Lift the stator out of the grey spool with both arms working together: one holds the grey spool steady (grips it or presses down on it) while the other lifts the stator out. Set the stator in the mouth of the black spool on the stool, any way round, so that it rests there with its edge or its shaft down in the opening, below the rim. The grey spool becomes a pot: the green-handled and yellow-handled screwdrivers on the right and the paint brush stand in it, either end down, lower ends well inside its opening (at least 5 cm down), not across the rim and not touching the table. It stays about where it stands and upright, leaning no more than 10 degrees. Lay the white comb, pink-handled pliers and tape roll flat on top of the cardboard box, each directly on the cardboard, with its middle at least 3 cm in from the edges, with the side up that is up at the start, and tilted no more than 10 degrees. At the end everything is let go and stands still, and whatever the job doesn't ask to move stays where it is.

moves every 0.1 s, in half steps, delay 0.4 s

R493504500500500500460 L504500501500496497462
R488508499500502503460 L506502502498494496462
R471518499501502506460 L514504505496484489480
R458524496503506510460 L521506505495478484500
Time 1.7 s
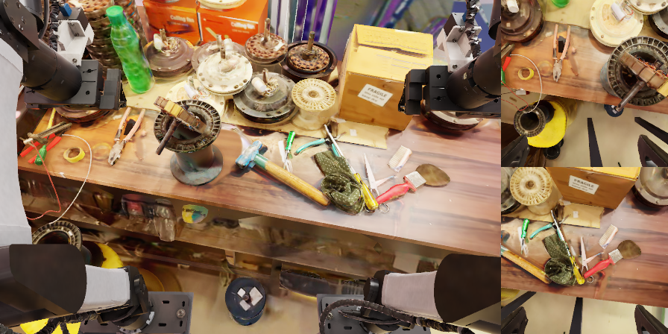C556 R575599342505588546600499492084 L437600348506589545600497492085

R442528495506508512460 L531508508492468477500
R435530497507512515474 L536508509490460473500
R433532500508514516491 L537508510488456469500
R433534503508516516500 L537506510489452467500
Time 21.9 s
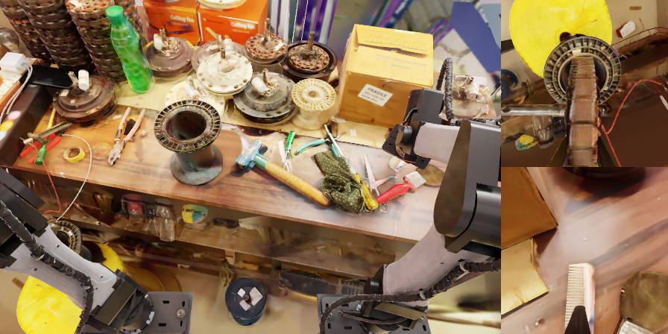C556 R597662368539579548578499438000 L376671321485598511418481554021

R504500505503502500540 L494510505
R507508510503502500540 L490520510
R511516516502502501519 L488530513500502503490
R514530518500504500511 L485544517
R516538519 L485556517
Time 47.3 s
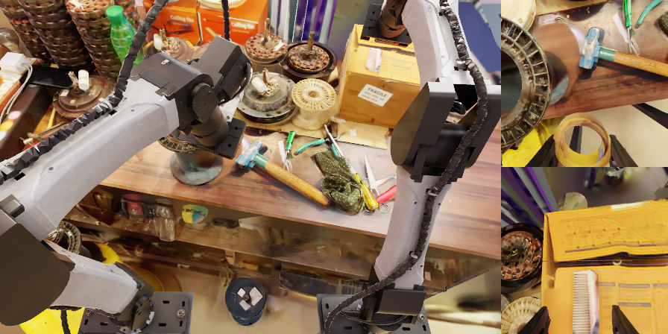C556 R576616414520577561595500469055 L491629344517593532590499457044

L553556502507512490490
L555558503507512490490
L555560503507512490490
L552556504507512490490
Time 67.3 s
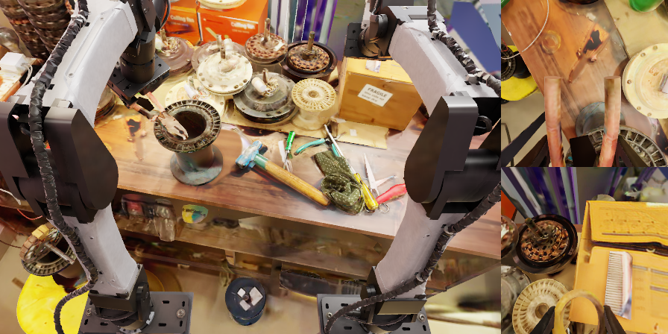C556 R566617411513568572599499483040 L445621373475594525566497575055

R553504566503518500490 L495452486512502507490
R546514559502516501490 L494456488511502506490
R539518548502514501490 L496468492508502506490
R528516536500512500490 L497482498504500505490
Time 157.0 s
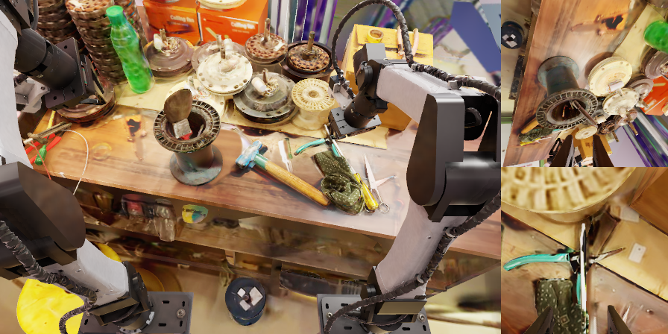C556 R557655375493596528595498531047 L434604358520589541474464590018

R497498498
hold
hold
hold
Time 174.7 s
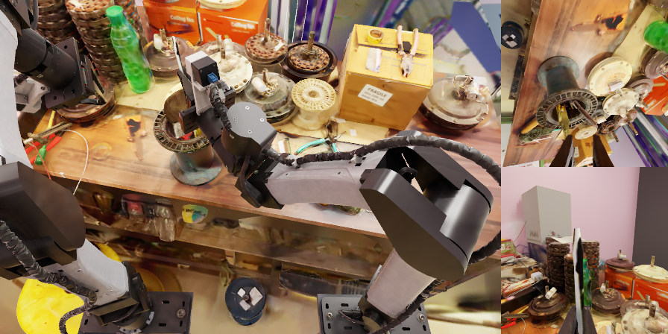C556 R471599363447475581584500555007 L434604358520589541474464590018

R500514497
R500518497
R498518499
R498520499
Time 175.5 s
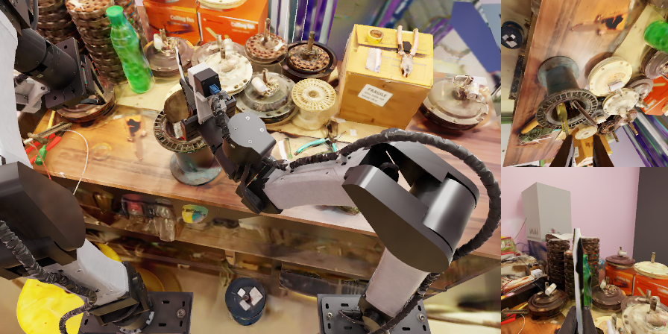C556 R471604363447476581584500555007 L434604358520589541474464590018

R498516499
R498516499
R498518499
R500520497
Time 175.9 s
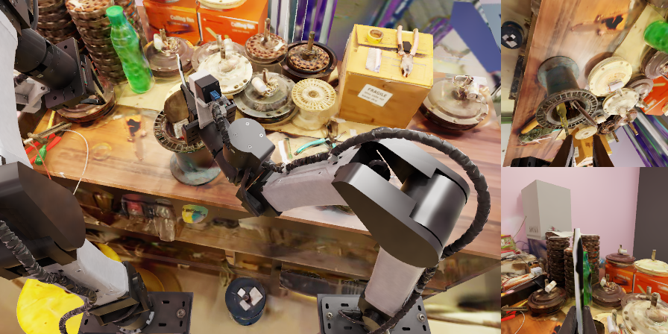C556 R471607363447476581584500555007 L434604358520589541474464590018

R500518497
R500518497
R500514497
R500514497
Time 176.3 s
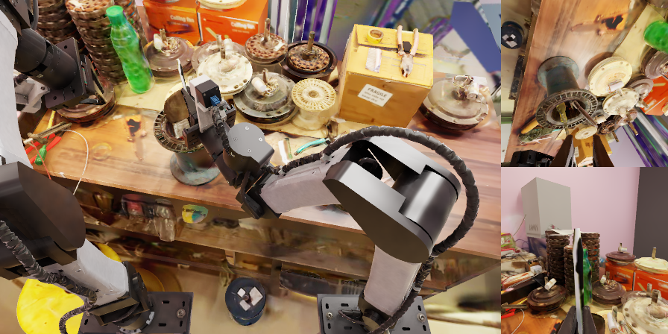C556 R470610363447476581584500555007 L434604358520589541474464590018

R500514497
R500516497
R500520497
R500518497
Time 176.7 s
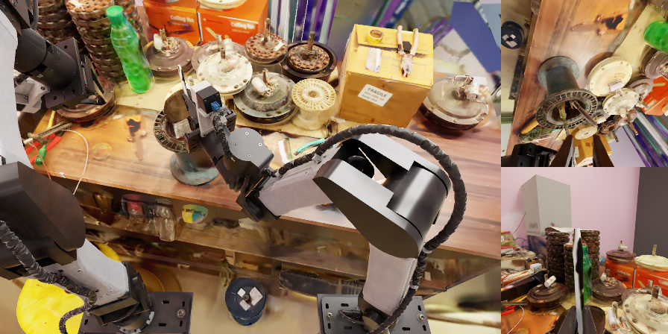C556 R470612363447476581584500555007 L434604358520589541474464590018

R500516497
R500516497
R500516497
R500514497
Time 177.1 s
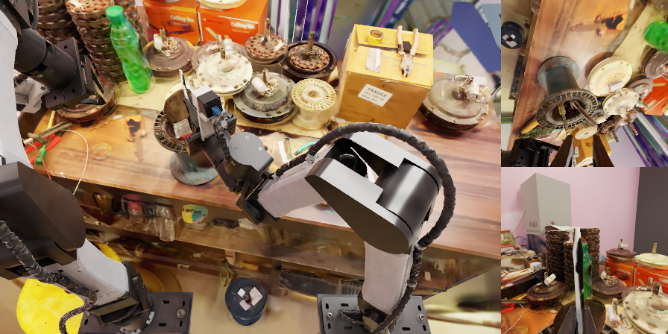C556 R470615363447476581584500555007 L434604358520589541474464590018

R501512498
R500510497
R500508497
R500506497
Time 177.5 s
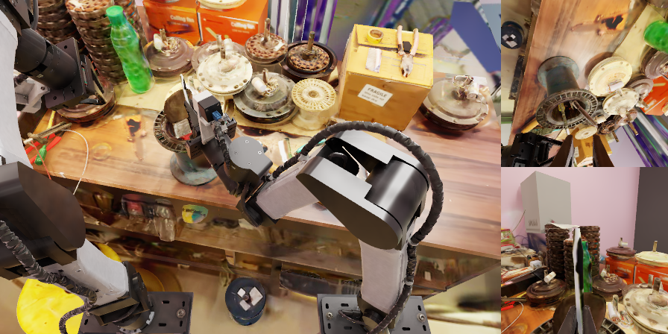C556 R470618363447476581584500555007 L434604358520589541474464590018

R501502498
R500502497
hold
R500504497
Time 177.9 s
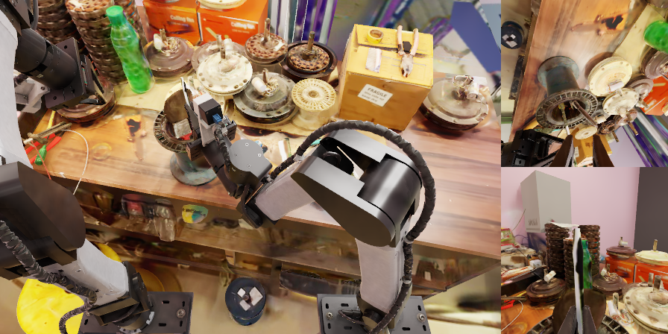C556 R470619363447475581584500555007 L434604358520589541474464590018

R500504497
R500504497
R498504499
hold
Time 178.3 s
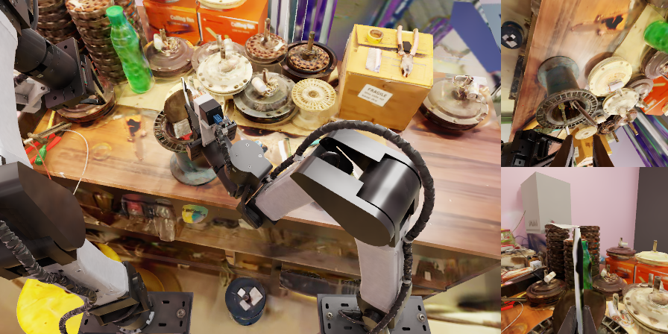C556 R470619363447475581584500555007 L434604358520589541474464590018

hold
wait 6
R500502500498500499523
R500506500500500497523
R500508500498500496517
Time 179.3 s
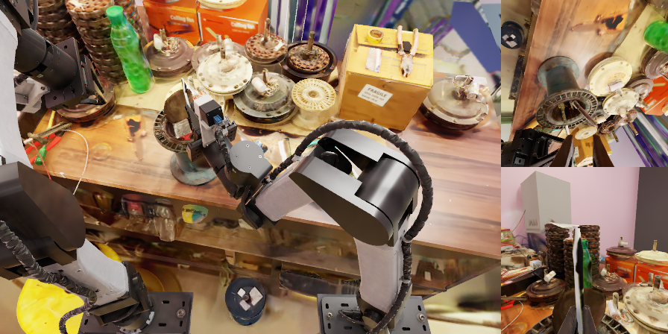C556 R470619363447475581584500555007 L434604358520589541474464590018

R499514502496500495500
R499520502495502494500
R498522503495502494500
R502520497492500491500
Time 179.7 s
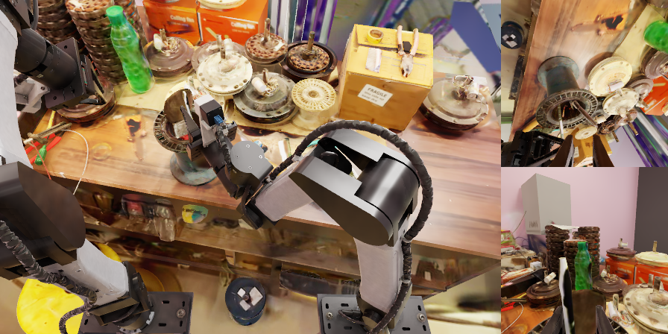C556 R471618363447473581584500555029 L434604358520589541474464590018

R506518492491500488500
R518514476488500486500
R526498462485500484500
R539482447481502481500
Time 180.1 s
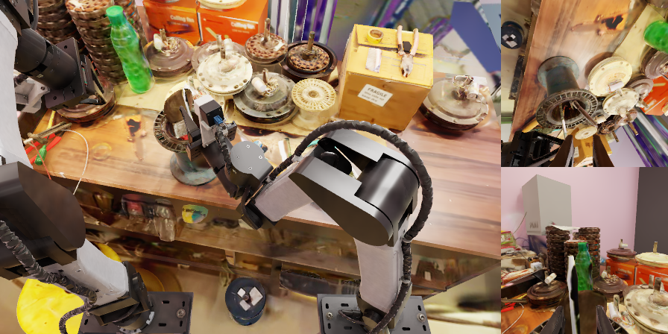C556 R470619363447474581584500555029 L434604358520589541474464590018

R545480442478504479500
R549498440471504471500
R551518441467504463500
R550536445462504460500
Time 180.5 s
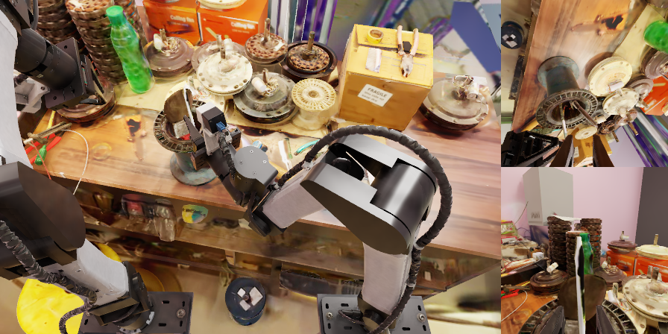C556 R474619357445481581583498556029 L434604358520589541474464590018

R546548452462506460500
R540558460464506461500
R531564475470506466500
R529556481474506471500
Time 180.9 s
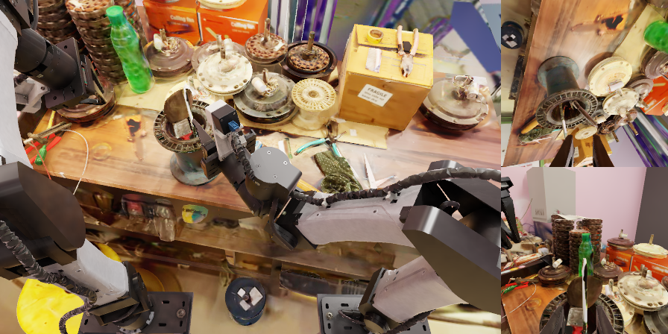C556 R481610345443491582582496557029 L434604358520589541474464590018

R529542481478506476500
R528524479481504481500
R526512482485504487500
R525506486487506488500
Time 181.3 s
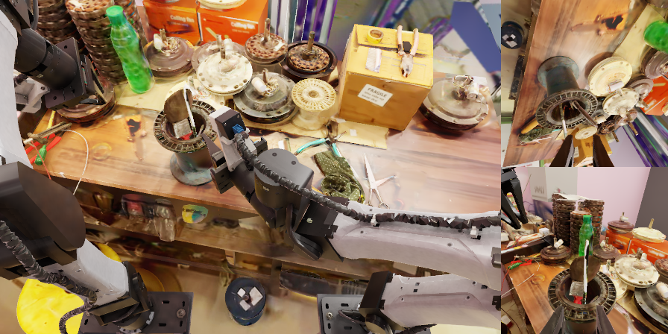C556 R485614339443509582581491557029 L434604358520589541474464590018

R520504490489506492500
R518496489490506493500
R520492490490506493500
R520488490491504496500
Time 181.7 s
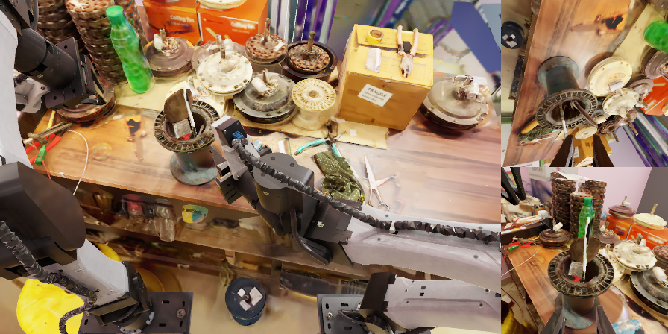C556 R487617336444517581581488558029 L434604358520589541474464590018

R516488495494506498500
R514492498494504498500
R510492500496504499500
R512490501
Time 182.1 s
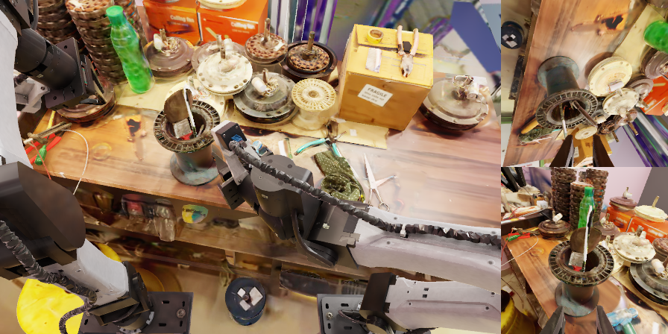C556 R489617334445522581580487558029 L434604358520589541474464590018

R510486503
R509484502
R509486502
R509484502
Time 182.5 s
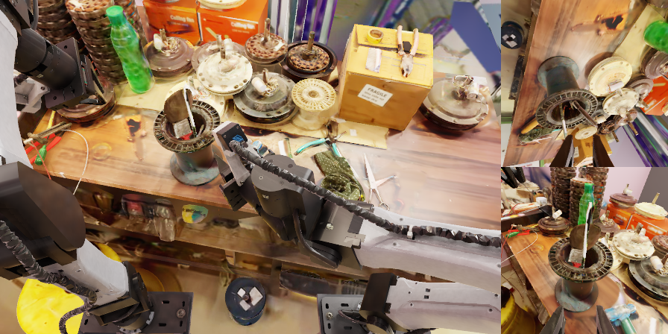C556 R489618334445524580580487558029 L434604358520589541474464590018

R509484502
R509484502
R509484502
R509484502
R509486502
R509492502
R506500502
R503502502
hold
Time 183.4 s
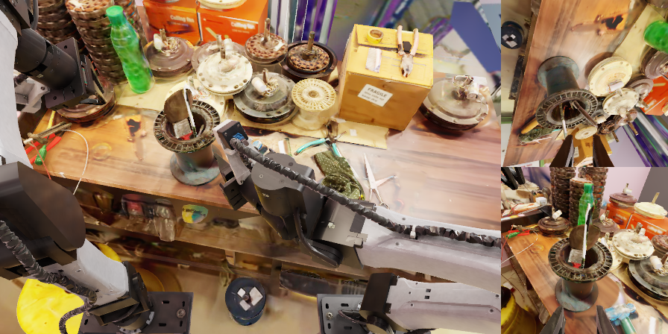C556 R490616333446523581581488558029 L434604358520589541474464590018

hold
hold
hold
hold
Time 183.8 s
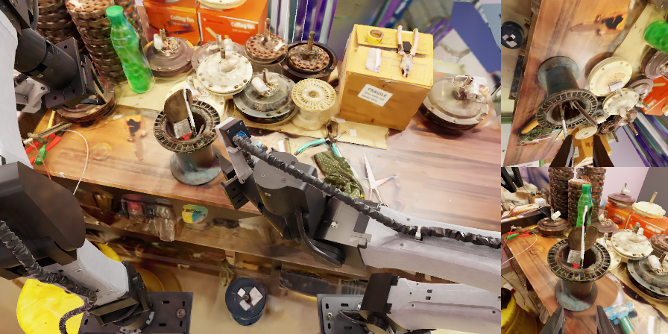C556 R490616333446524581581488558029 L434604358520589541474464590018

hold
hold
hold
hold
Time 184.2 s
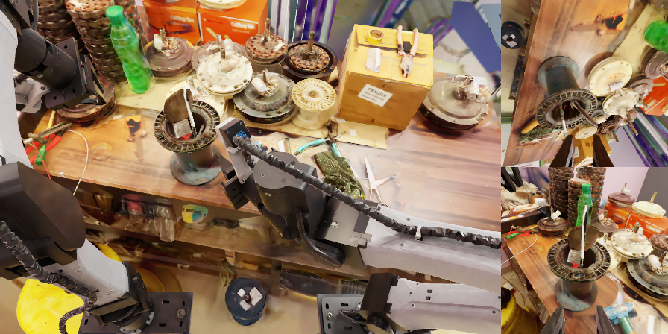C556 R490616333446524581581488557029 L434604358520589541474464590018

hold
hold
hold
hold
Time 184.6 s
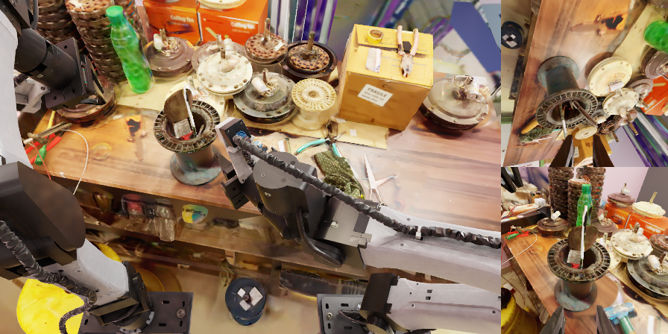C556 R490616333446524581581488557029 L434604358520589541474464590018

hold
hold
hold
hold
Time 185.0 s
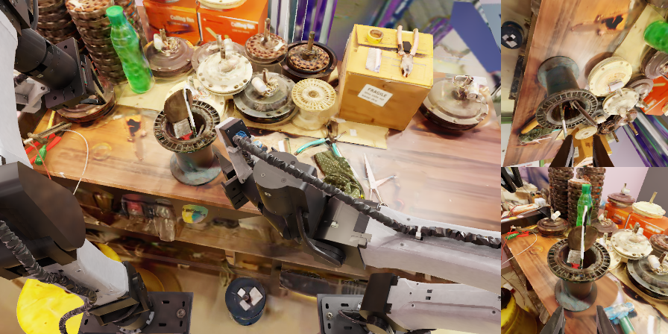C556 R490616333446524581581488557029 L434604358520589541474464590018

done
